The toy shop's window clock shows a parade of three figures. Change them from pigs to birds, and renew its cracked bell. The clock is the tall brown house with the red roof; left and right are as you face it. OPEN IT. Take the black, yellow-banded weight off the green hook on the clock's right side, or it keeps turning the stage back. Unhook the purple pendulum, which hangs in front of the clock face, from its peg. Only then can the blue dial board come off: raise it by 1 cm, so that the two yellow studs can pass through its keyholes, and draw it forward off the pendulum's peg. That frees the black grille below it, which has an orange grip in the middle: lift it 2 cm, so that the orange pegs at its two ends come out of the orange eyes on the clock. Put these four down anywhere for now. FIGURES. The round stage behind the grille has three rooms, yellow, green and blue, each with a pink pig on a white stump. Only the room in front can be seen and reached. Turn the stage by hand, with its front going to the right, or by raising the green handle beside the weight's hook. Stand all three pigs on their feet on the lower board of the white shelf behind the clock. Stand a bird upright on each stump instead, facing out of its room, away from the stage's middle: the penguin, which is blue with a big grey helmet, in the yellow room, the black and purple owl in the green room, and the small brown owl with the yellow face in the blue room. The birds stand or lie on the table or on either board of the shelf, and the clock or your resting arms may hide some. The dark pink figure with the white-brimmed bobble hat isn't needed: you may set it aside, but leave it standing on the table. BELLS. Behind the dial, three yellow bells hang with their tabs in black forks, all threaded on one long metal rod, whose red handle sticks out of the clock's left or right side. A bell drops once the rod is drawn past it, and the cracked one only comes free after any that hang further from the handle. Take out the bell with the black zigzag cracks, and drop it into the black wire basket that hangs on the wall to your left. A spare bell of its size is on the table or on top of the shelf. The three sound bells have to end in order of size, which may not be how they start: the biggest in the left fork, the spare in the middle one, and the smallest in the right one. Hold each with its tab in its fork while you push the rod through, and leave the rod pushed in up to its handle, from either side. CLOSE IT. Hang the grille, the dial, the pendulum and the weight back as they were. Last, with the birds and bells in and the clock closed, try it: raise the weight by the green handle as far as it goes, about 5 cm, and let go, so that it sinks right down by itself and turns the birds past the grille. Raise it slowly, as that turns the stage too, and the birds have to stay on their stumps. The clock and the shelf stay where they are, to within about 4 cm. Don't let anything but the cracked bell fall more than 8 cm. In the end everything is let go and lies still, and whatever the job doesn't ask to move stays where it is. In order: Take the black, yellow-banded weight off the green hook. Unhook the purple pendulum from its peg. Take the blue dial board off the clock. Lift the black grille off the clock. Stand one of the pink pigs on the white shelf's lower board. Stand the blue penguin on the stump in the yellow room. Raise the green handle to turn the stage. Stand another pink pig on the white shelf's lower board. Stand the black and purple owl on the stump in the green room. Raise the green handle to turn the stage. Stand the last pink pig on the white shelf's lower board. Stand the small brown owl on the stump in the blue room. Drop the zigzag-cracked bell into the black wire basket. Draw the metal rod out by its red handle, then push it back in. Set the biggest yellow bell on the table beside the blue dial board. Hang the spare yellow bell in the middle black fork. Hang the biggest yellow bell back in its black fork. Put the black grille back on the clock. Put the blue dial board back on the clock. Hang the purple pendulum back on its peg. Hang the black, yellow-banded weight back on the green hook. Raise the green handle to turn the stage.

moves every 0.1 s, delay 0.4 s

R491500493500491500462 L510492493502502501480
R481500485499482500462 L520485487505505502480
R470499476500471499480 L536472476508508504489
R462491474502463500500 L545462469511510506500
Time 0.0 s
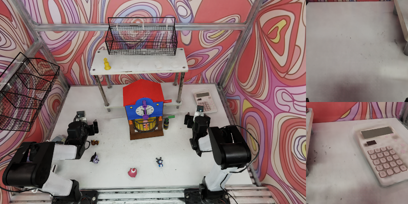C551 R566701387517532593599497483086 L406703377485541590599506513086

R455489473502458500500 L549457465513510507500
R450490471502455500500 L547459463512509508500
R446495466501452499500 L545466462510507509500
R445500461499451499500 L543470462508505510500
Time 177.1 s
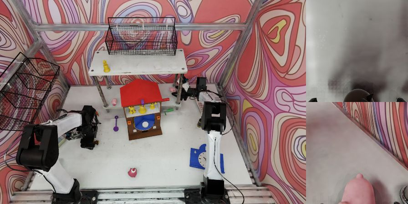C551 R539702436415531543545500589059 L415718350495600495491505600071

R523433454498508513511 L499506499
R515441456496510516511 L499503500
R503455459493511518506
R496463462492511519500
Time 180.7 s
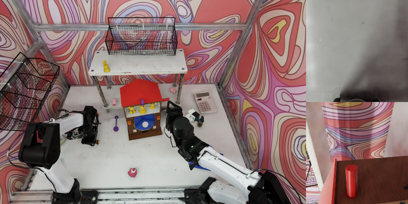C551 R521657367480513597503599487069 L415721351493600495492505600028

R499502500
R499502500
R500502500
R499502500
R499502500
R499502500
R500502500
hold
R499502500
R499502500
hold
L500487499
L500474499
L507466498505506502500
L515461499511513503500
L527471497518523505500
L532487493521529507500
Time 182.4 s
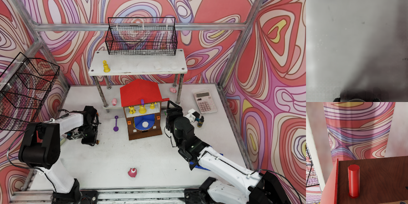C551 R521657367480513597502599487069 L415720351493600494492505600028

L535500493523532509500
L536502502527533508500
L538498511531534507500
L539494515534534506500
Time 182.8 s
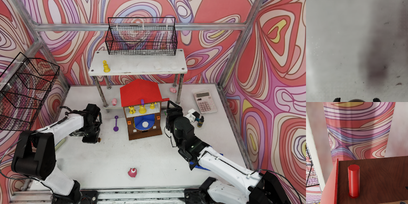C551 R521657367480513597502599487069 L421712349490599506507494600028

L541491517535534506500
L543488518535533506500
L546480522536532507500
L550474522537532507500
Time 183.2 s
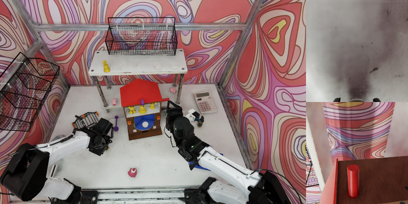C551 R521657367480513597502599487069 L433716342489595529545479587028

L551466523537531509500
L551460525538529511500
L551450529539526512500
L551444529540524513500
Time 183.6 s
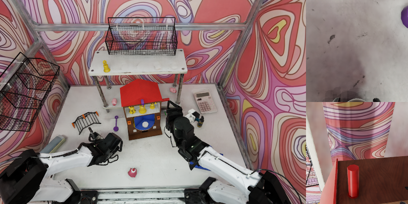C551 R521657367480513597502599487069 L446717342497583556575465556028

L549440528540522512500
L548438527539521512500
L548436526538520511500
L549433525538521510500
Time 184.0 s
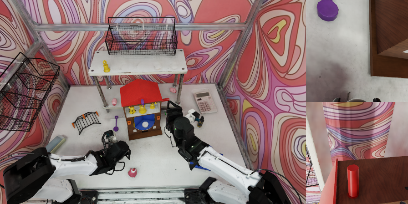C551 R521657367480513597503599487069 L461711346510563577592465516028

L549433523536520508500
L547433519534520506500
L535445513525515501500
L524456508518510497500
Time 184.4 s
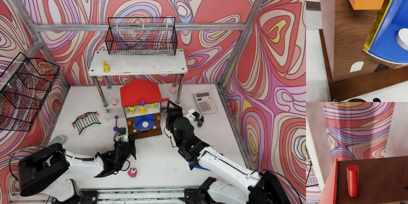C551 R521657367480513597503599487069 L473702352522541589597483484028

L515466504512506495500
L512472503509504494500
L510475503507504494500
L509477504506503493500
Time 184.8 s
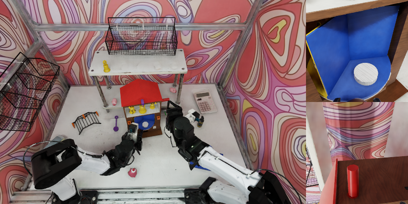C551 R521657367480513597503599487069 L483692356533522592594500466028

L508480503505503494500
L505485502503502495500
L502491501502501497500
L500496501
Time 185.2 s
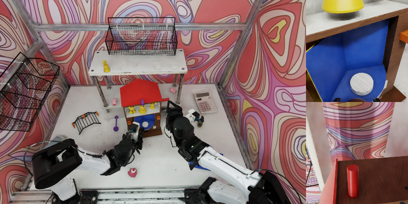C551 R521657367480513597503599487069 L485689357535518592593502464028

L499497501
L498499501
hold
hold
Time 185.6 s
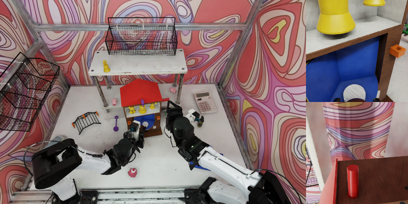C551 R521657367480513597503599487069 L487685357538513591592500461028

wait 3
L503501508500498500500
L506502517
L510504525499496500500
L511510528498496501500
L511515524498497502500
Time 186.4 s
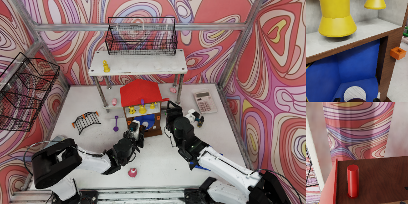C551 R521657367480513597503599487069 L487685358538512592592499462028

L509518521497498503500
L506520513497499503500
L504520506497500503500
L503521501497501503500
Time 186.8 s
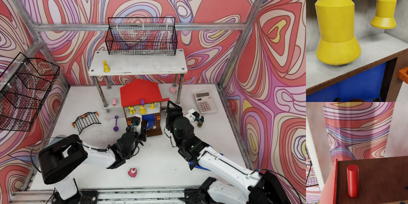C551 R521657367480513597503599487070 L490682365534509593594497466028

L502521500
L502517500
L501513500
L501510500
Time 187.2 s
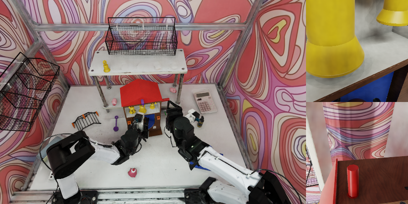C551 R521657367480513597503599487070 L491685370533511594595498467028

L500510500
L500510500
L500511499
L500510499
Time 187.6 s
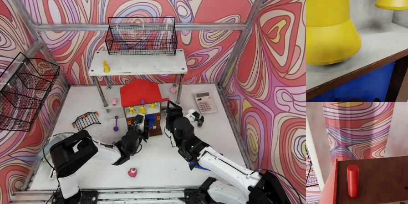C551 R521657367480513597503599487070 L492688370533512594594499467028

L500507499
L500505499
L500505499
L500505499
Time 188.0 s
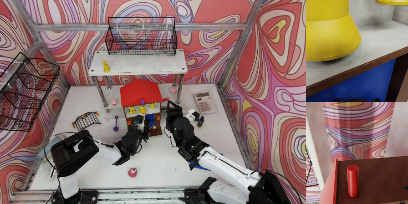C551 R521657367480513597503599487070 L492688370533512594594499467028

L500505499
L499505499
L499505499
L500505499
L500505499
L499505499
L499505499
L499505499
L500505499
L499505499
L499504499
L499504499
L499504499
L500504499
L500501500500500501500
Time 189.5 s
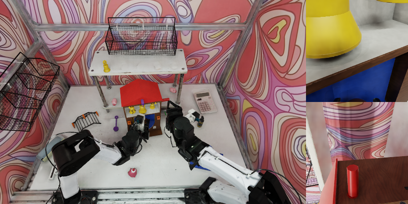C551 R521657367480513597503599487070 L492689370533512594594498467028

L500498500
L500495500
L500492501500500500500
L500492500
L500492500
L500492501
L500492501
L501492501
L501492501
L501496501
L501500501
L501500501502500498518
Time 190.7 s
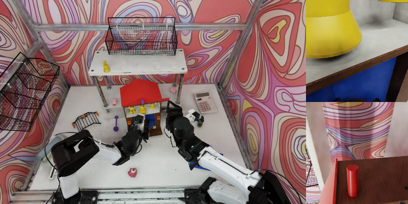C551 R521657367480513597503599487070 L492689370533512594594499467028

L501499501502500498518
L501498501502500498512
L501494501503499496500
L501491502504499496500
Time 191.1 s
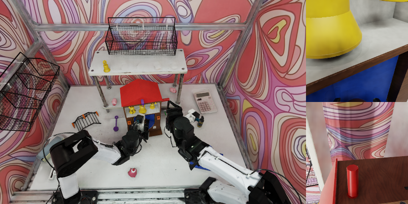C551 R521657367480513597503599487070 L491689370533514593594499467031

L501490502504499495500
L501489502504499495500
L501488502504499495500
L497487490504500495500
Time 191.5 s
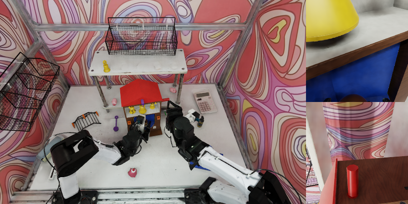C551 R521657367480513597503599487070 L491691369533516593594501466045

L493489478502500497500
L487488467501498498500
L487477462502496497500
L487461468502489496500
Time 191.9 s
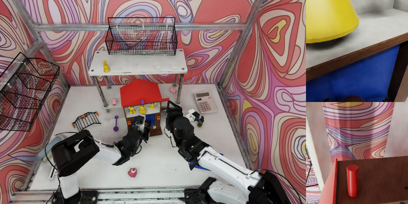C551 R521657367480513597503599487070 L491691370533515593594500466045

L483456475500481497500
L481457482498476499500
L481458487497474501500
L480465490497474502487
